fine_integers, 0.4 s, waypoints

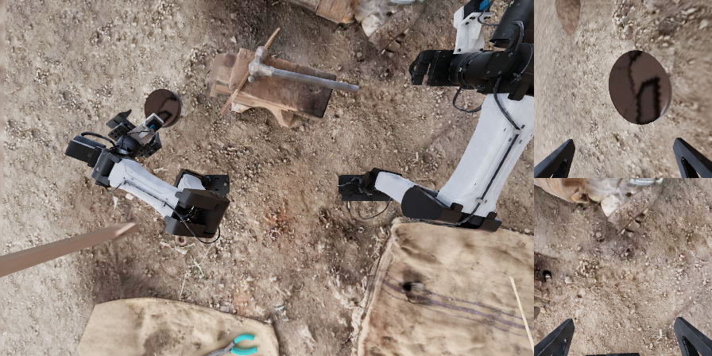R 279 -346 300, 46 0 -89, -2 -100 -1, 95. L 188 438 170, 75 4 -67, -56 -50 -66, 94. Camera 15 13 851, 1 6 -100, 0 -100 -6
27871,-34564,30004,-30446,345,-7469,9460,18765,43795,16982,-21958,12445,-9525,9363

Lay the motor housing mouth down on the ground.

27869,-34557,30005,-30443,342,-7469,9460,18778,43978,16922,-21877,12390,-9446,9455
